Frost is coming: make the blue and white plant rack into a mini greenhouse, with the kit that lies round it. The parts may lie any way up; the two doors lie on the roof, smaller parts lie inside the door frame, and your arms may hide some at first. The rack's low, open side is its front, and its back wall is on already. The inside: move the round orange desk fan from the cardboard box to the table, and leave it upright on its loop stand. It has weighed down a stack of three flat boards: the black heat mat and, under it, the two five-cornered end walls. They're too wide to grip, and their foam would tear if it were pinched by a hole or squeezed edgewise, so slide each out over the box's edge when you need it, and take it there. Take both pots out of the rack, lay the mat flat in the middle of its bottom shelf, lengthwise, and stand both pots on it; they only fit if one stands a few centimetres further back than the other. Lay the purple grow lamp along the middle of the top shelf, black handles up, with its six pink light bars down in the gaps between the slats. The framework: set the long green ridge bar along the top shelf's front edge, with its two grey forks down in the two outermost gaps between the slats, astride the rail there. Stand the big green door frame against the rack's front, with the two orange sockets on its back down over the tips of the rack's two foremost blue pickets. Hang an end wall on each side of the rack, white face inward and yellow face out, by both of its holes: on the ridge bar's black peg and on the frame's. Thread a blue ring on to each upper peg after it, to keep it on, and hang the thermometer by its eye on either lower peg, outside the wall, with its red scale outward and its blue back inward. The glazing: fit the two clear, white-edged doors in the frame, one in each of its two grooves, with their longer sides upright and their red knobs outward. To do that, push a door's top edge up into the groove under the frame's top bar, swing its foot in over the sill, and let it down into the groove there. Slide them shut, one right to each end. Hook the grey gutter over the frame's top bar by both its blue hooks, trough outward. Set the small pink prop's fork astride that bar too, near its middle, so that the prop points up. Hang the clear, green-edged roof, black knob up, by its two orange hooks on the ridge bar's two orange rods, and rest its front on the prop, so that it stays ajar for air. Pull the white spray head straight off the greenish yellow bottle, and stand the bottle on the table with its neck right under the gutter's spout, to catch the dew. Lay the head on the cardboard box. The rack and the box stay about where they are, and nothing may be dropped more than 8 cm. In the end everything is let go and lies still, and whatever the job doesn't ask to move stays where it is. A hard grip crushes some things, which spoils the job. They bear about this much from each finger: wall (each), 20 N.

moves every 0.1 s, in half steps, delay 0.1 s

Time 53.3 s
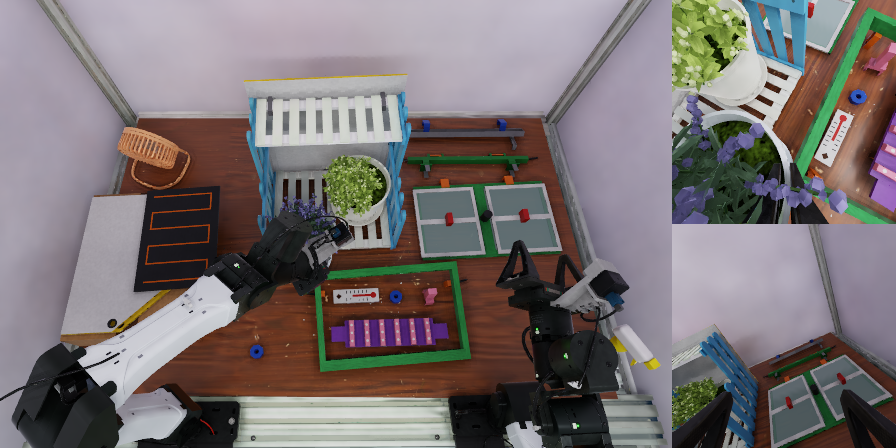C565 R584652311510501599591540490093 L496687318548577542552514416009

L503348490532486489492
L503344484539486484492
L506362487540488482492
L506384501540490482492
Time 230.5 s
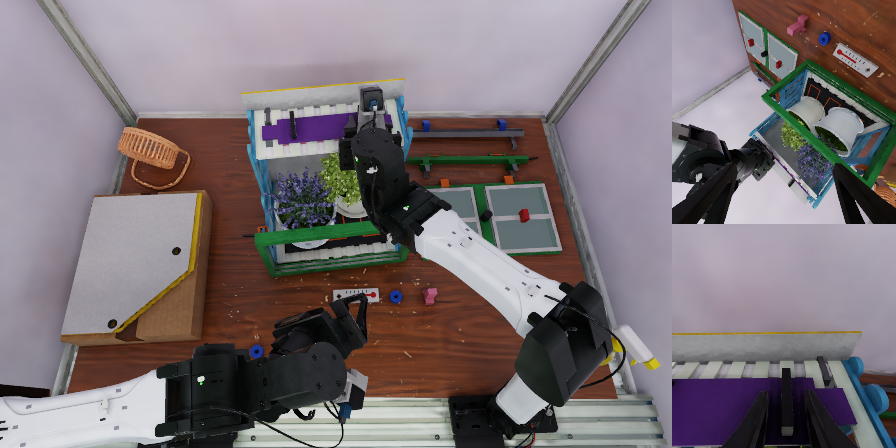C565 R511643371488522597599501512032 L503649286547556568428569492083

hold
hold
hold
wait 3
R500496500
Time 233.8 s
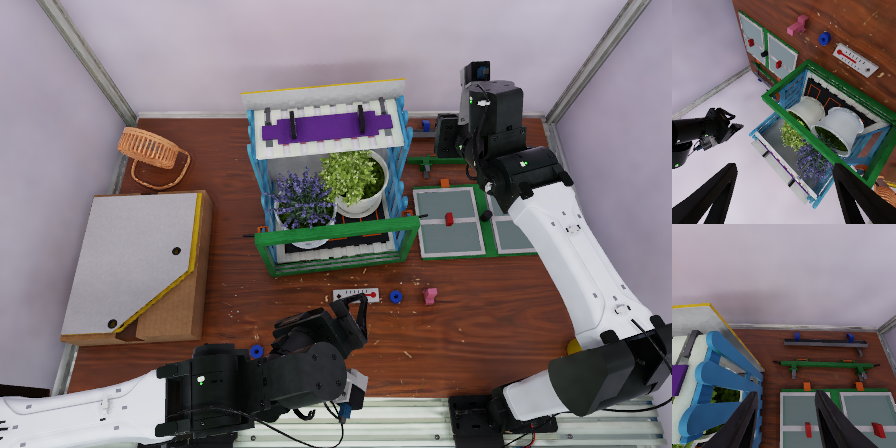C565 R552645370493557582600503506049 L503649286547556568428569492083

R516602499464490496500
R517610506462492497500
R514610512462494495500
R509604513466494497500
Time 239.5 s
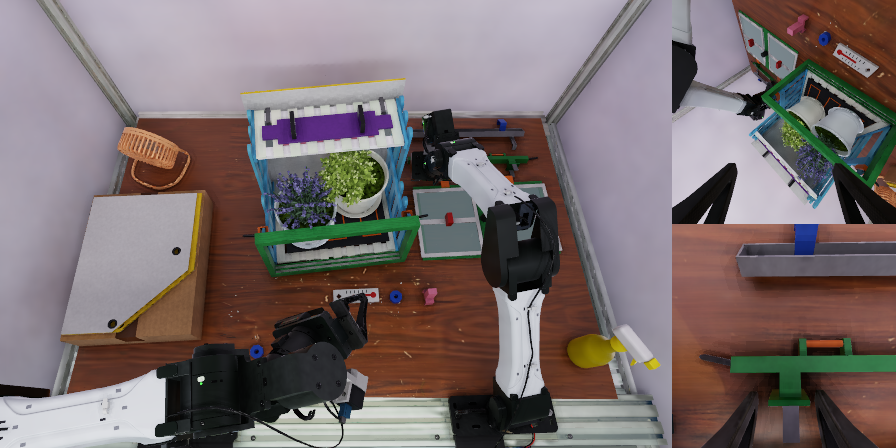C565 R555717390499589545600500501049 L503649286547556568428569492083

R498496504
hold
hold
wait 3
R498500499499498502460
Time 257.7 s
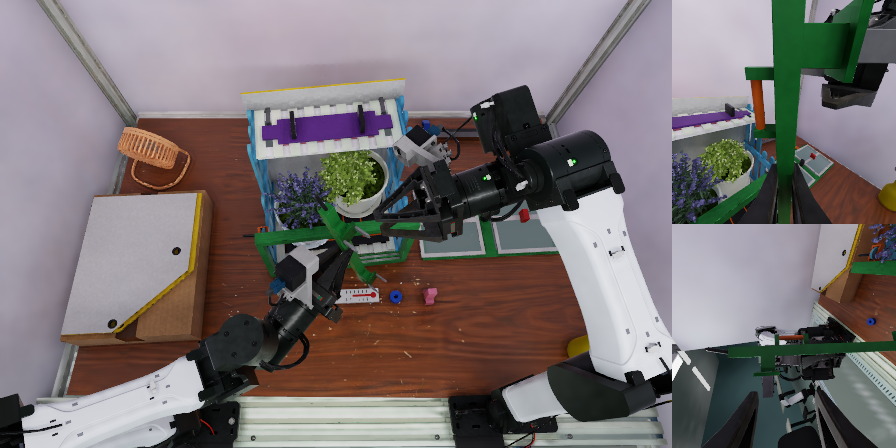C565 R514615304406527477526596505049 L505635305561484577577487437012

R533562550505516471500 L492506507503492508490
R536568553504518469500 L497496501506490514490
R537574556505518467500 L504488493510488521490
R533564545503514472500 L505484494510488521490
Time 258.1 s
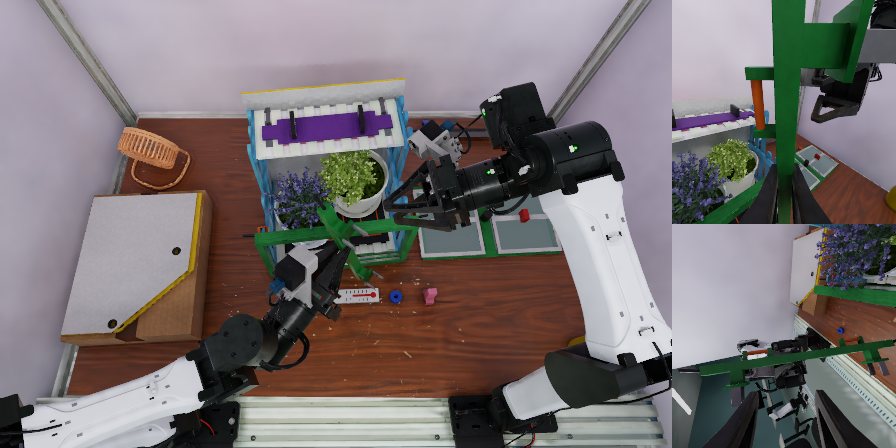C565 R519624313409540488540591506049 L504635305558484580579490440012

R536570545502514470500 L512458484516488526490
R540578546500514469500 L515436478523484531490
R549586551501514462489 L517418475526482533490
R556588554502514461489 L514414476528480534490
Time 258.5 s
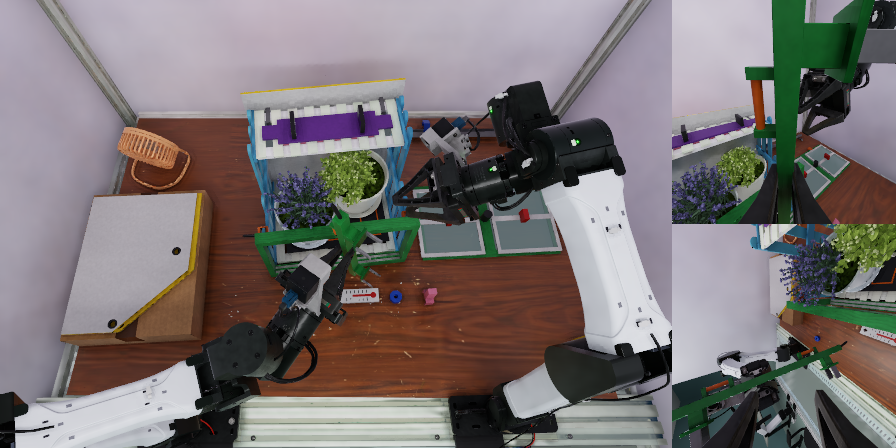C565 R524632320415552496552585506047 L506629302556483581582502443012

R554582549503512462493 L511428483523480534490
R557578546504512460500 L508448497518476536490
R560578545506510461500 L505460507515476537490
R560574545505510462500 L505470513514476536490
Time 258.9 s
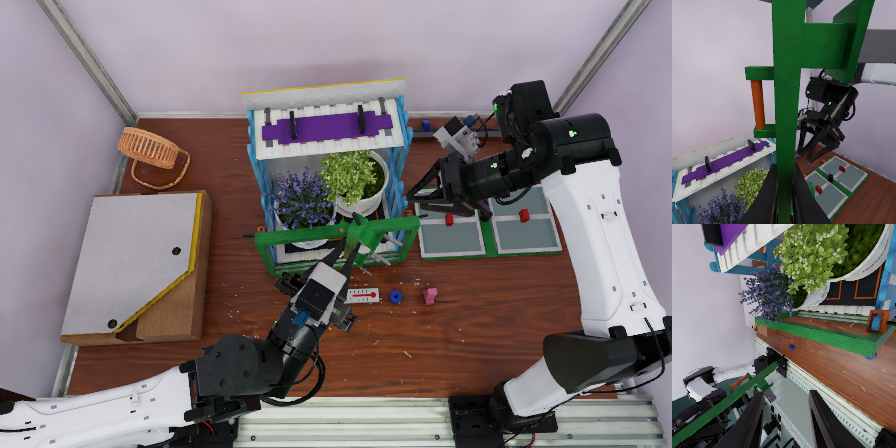C565 R532642327425566503566575505038 L507614299551478583586516452012

R565578550503510462500 L502480519512476535490
R566578551504510460500 L501484525509474536490
R568578552504508460500 L501488530507474535490
R569578550503508462500 L499494533505474536490
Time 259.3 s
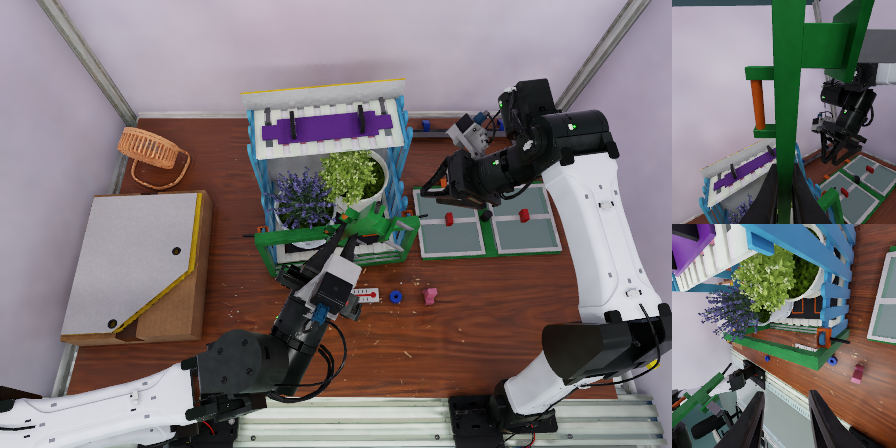C565 R539649333436576509577564504038 L506610301544478587589527462012

R570580548502508461500 L498498535505474536490
R571584546499508462500 L496502540503474535490
R554566531499506470500 L500504531501480530490
R553570528495506469500 L501506530500480531490
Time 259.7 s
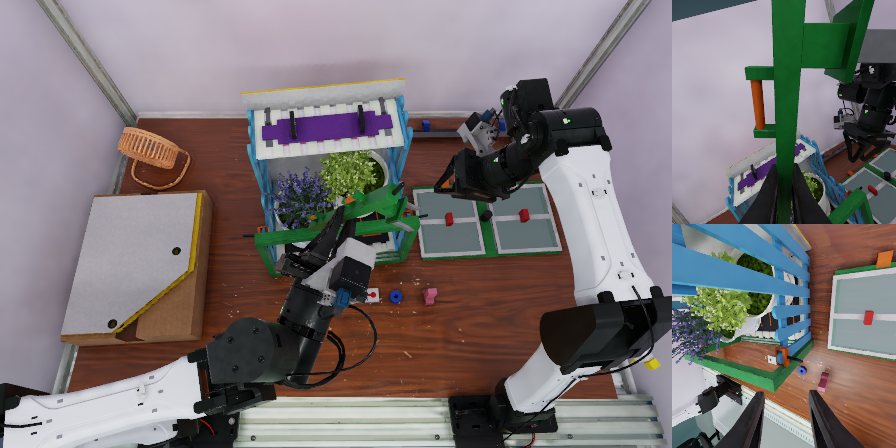C565 R549660342452586514587549503038 L505608306534481592588540476012

R554576527494504468500 L502508532501480534490
R560586532491504464500 L499508538500478536490
R549574522490504471500 L503510530499482529490
R547578519488502470500 L503510530498482530490
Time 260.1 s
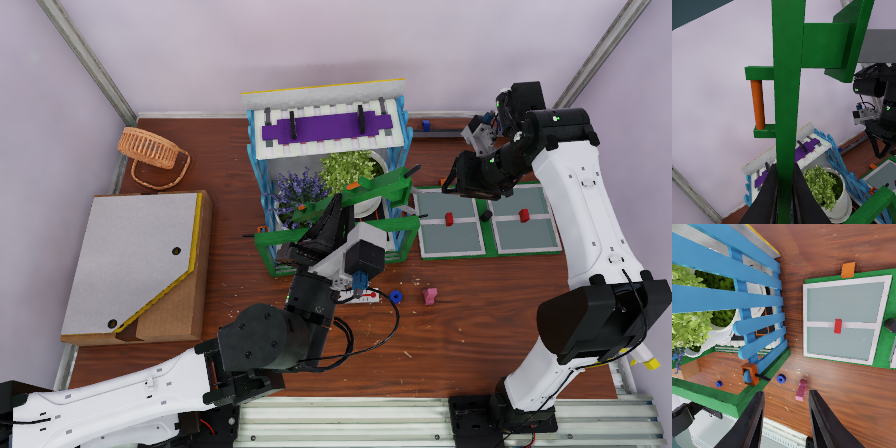C565 R555667346462591515592538502038 L504608310528483595586549484012

R545582518488500465500 L502510532498480535490
R543588517486500464500 L501510538498478537490
R543600517482496460500 L499514542498476541490
R544602515479494456500 L500518545496476545490
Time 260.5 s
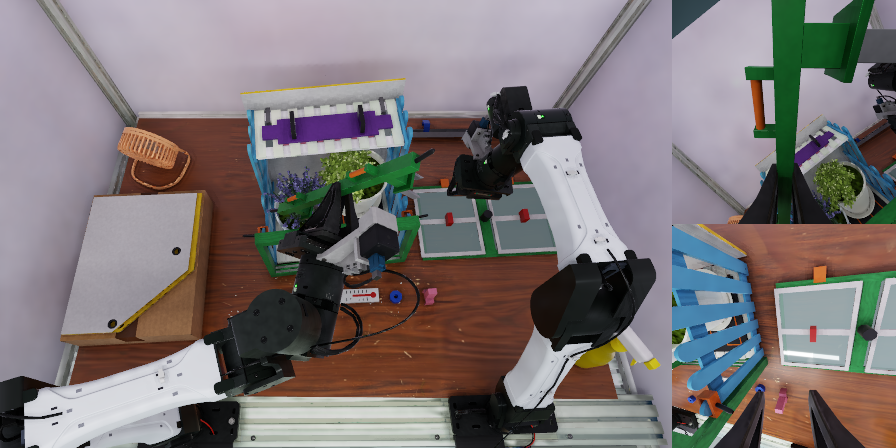C565 R561679350477597511597523500038 L503608315519486597580560493012

R535586511484494461500 L501518538496480540490
R528584511484492461500 L502520541494478544490
R524580514485490462500 L503522544495478547490
R522564511486492469500 L504518538494482539490
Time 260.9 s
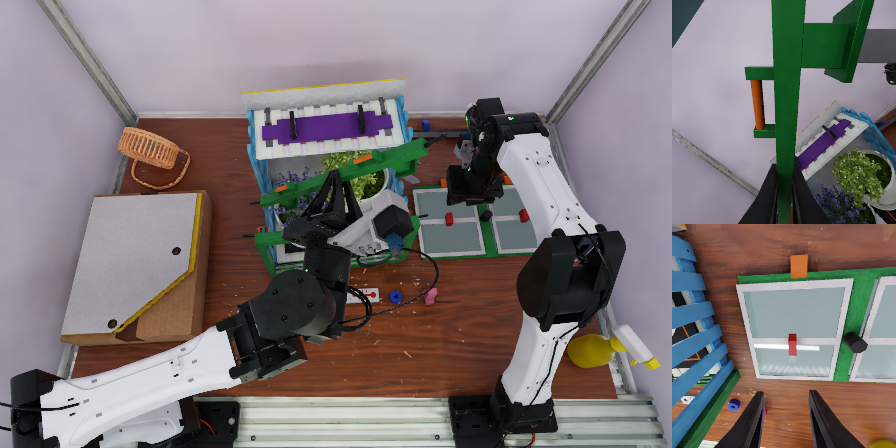C565 R565692353493600502600507503038 L502610320510489599569572500012

R509542500490496484500 L504522542494480544490
R499516493493500496500 L504524546492480547490
R497500492 L504524555491478554490
R498500490 L506530561490478557490
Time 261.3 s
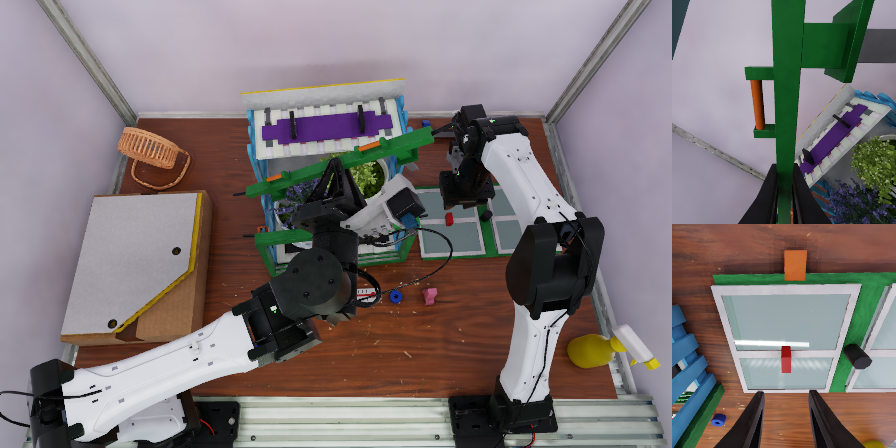C565 R565699354500600498600500505038 L502612327502492600555583506012

R500500491 L510534565488480561490
R500500491 L513536569488482561490
R500500491 L517540578490488562490
R500500491 L519542583490492562490
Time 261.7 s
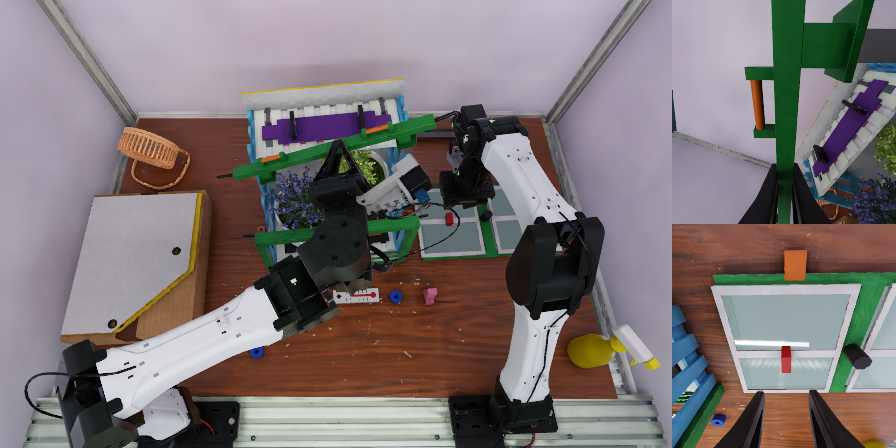C565 R565699354500600498600500505038 L502616337493495600533594507012

R500500491 L519532565491498549490
R501502494 L516528566493502541490
R501502494 L515522565497504534490
R503502495 L515522570497502530490
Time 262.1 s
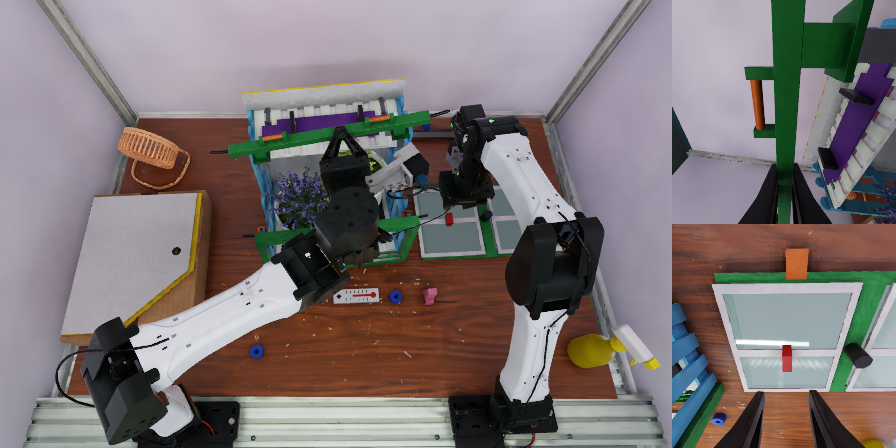C565 R565699354500600498600500505038 L502622347489497599511599504012

L514522563499502524490
L514526545498504517490
L513526529498504508490
L511524523
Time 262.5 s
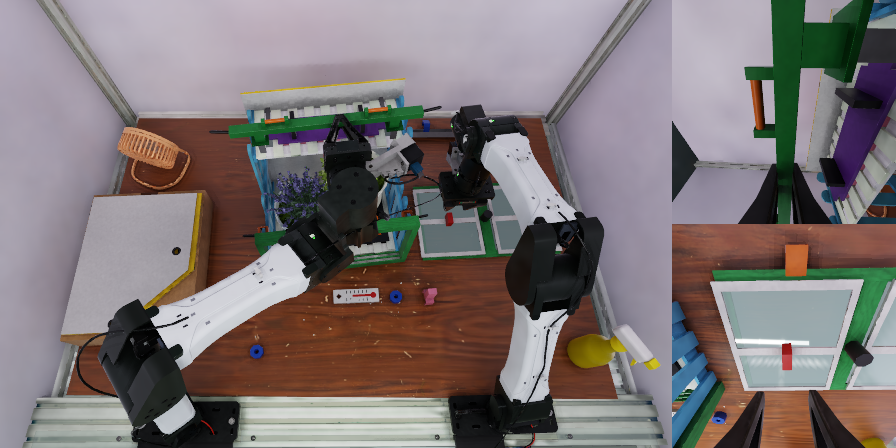C565 R565699353500600497600500505038 L502626355487497599500600503012

L509528522
L509534522
L510538521496502504490
L508542520496502504490
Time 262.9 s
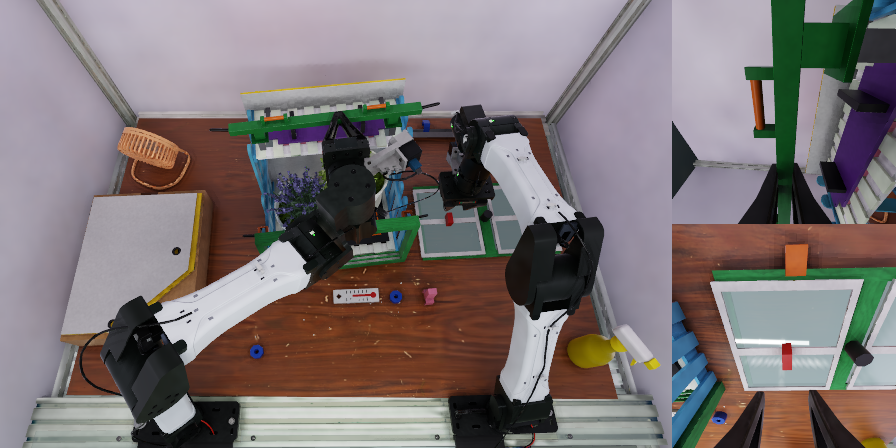C565 R565699353500600497600500505038 L501626357487496599501600504012

L508546520496500504490
L508546520496500504490
L510540516496502504490
L509534513496502504490
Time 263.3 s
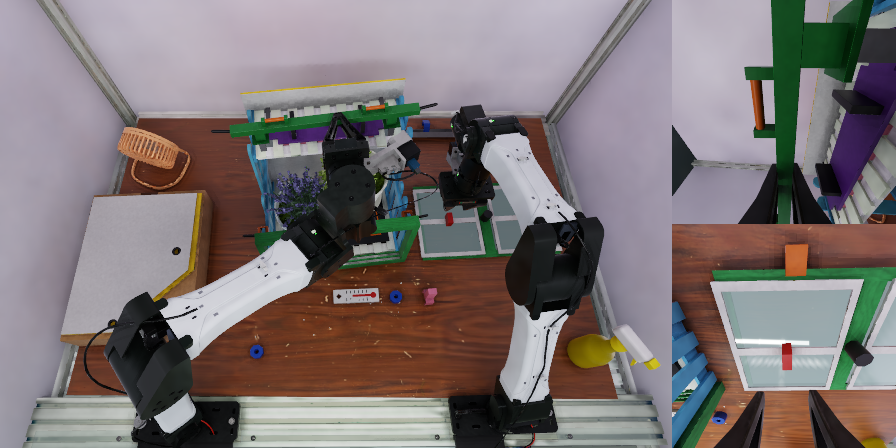C565 R565699353500600497600500505038 L501629358486496599501600504012

L508528511496502504490
L508526511
L508528511496502504490
L508528511496502504490
L508526511
L507520508
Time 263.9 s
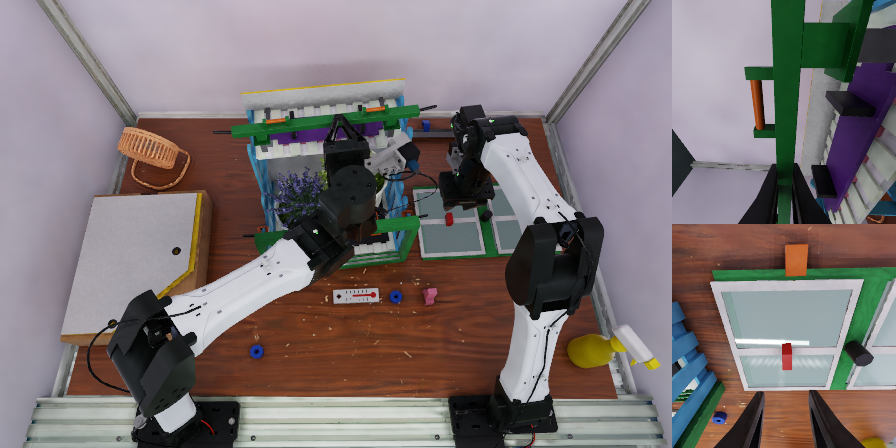C565 R565699353500600497600500505038 L501631359486497599500600503012

L505510503
hold
hold
hold
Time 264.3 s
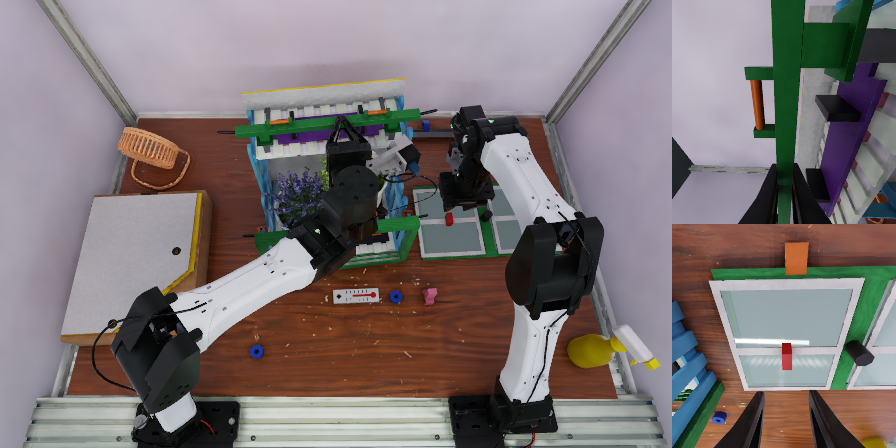C565 R565699353500600497600500505038 L502633360487498599499600502012

L499504502
L500510504498502499490
L501514507
L501514507
L502512505
L501508503
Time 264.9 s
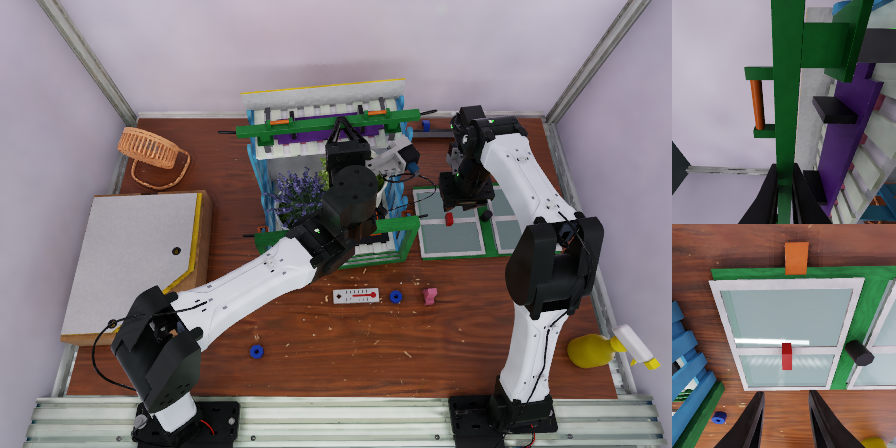C565 R565699353500600497600500505038 L502634360488498599500600502012

L501506503
L499504502
L499504502
hold
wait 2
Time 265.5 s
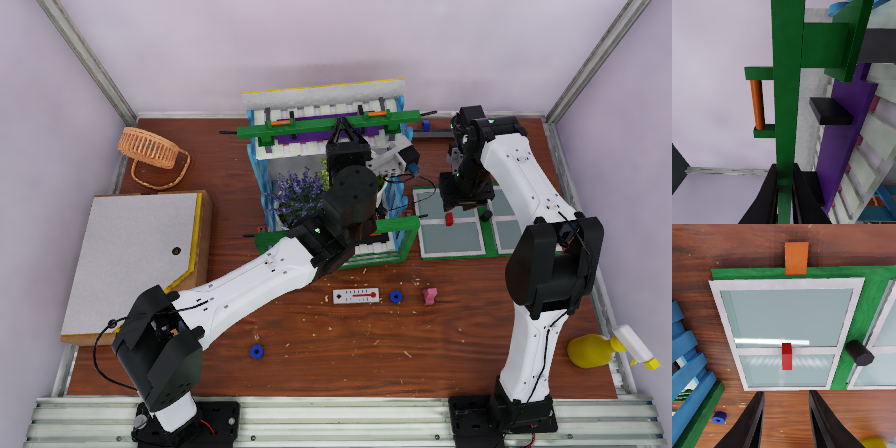C565 R565699353500600497600500505038 L502634361488499599500600501012

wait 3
L500504500501500498490
L500508500
L500512500
L500512500
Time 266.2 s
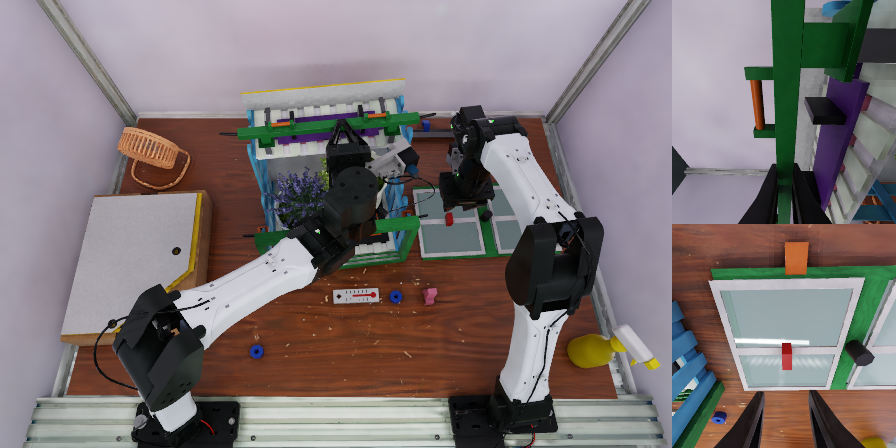C565 R565699353500600497600500505038 L502636361488499599499600501012

L500506500
L500506500
L500506500
L500506500
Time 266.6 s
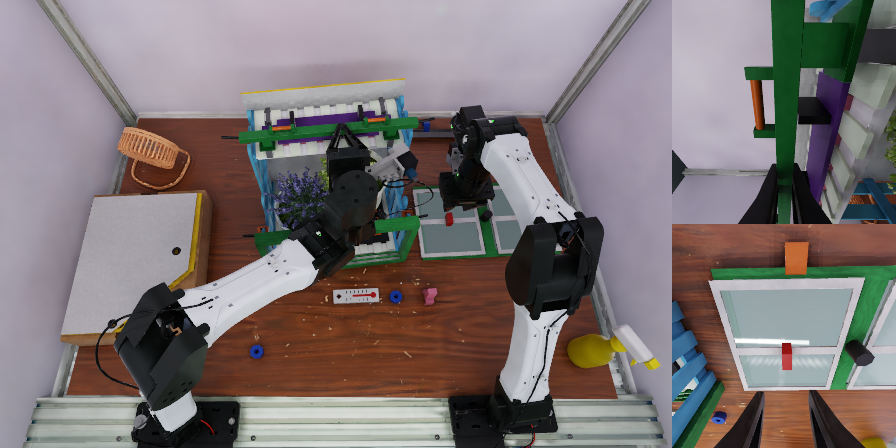C565 R565699353500600497600500505038 L502639361488500599499600500012

hold
hold
L500492500
L500492500
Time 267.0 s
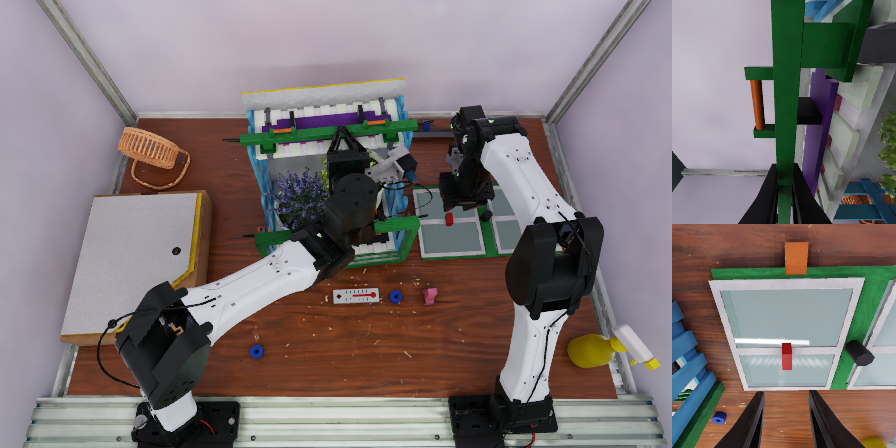C565 R565699353500600497600500505038 L502640361488500599499600500012

L500492500
L500494500
L500496500
L500496500
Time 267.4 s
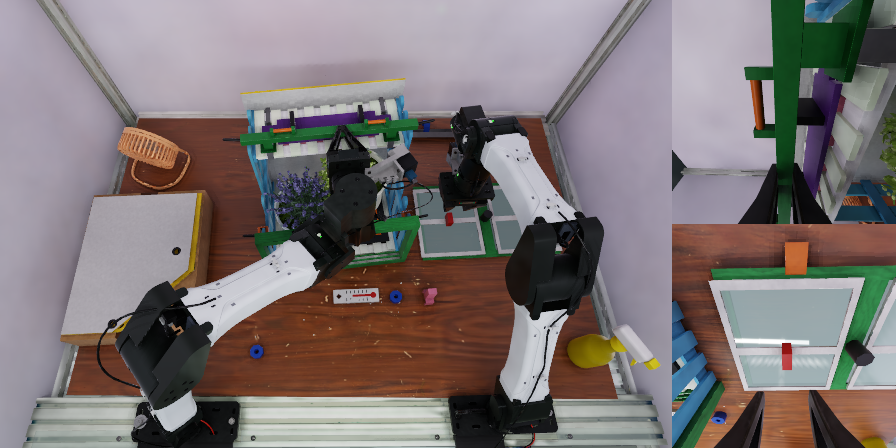C565 R565699353500600497600500505038 L502640361488499599499600501012

L500496500
L500496500
L500496500
L500496500
hold
L500496500
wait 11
L500502500
L500508500
L500514500
L499520502
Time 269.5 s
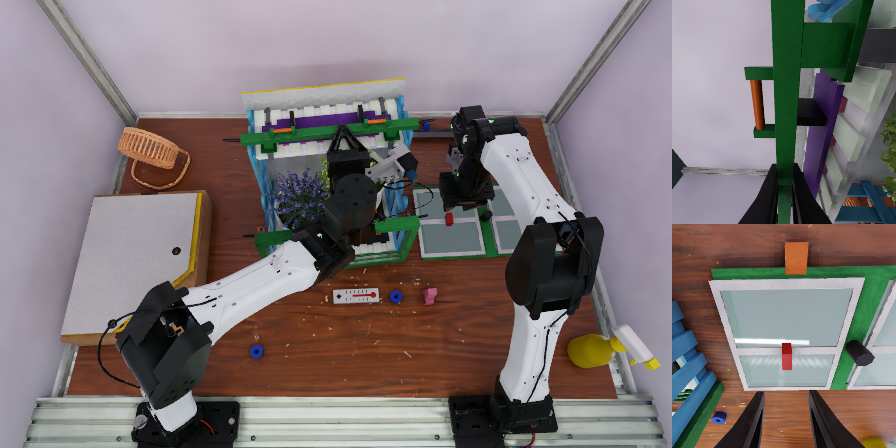C565 R565699353500600497600500505038 L503639361488499599500600501012

L497526501
L498526499
L498526499
L500526500494502504490
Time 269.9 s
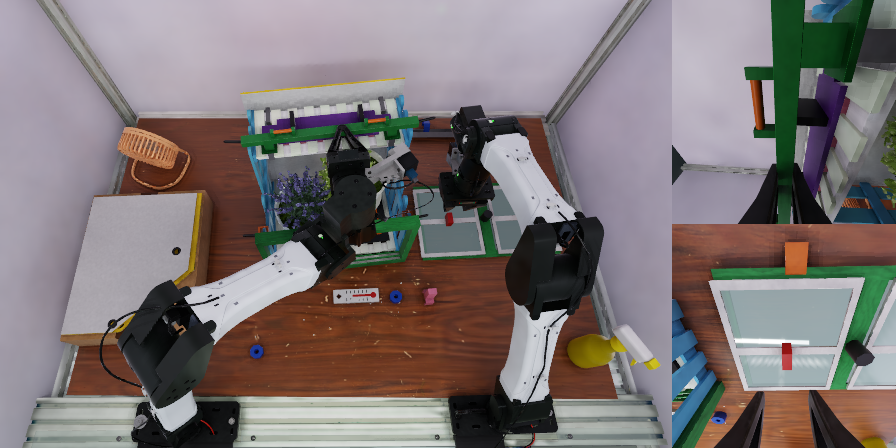C565 R565699353500600497600500505038 L503639361488497599502600503012

L500524500493502505490
L500526500493502505490
L500524500493502505490
L500522500495502506490
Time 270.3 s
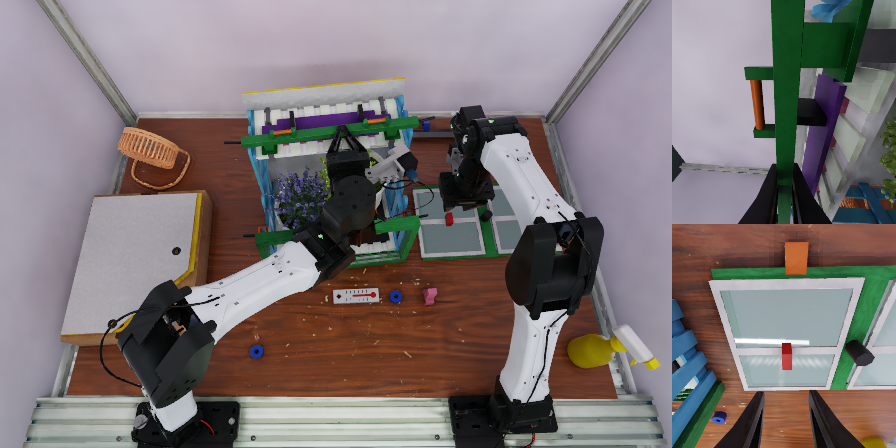C565 R565699353500600497600500505038 L502640361488497599503600503012

L502516501495502506490
L502514501495502506490
L500512500496500504490
L500512500
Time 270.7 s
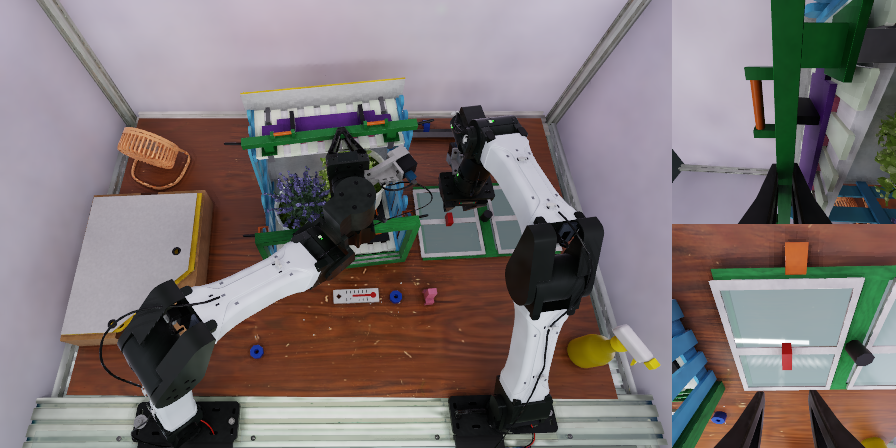C565 R565699353500600497600500505038 L502641361488498599502600502012

L500510500
L500508500
L500506500
L500506500
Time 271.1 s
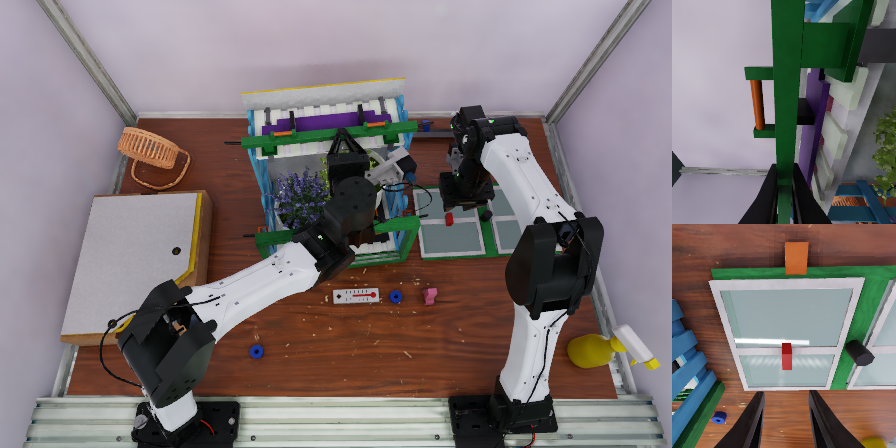C565 R565699353500600497600500505038 L502642361488499599500600501012

L500506500
L500504500
L500504500
L500504500
L500504500
L500504500
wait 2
L500504500500500500517
L500504500500500500517
L500504500499500502514
L500492500
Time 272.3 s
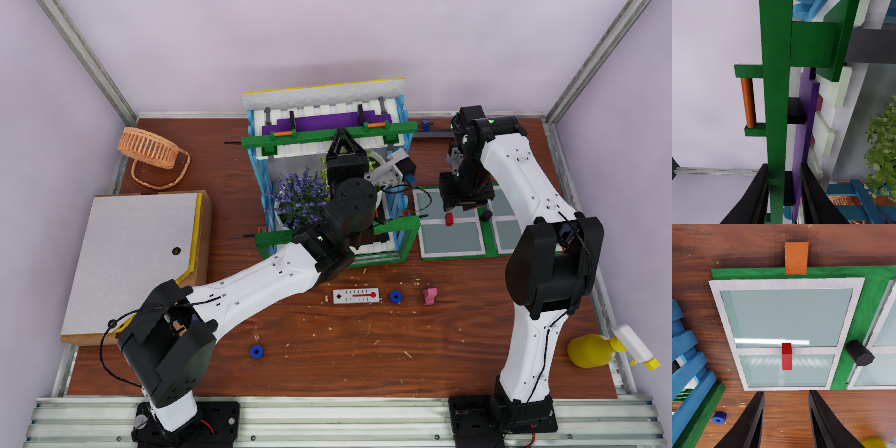C565 R565699353500600497600500505038 L502643361488500599502600500027

L500492500
L500492500
L500490500
L500492500
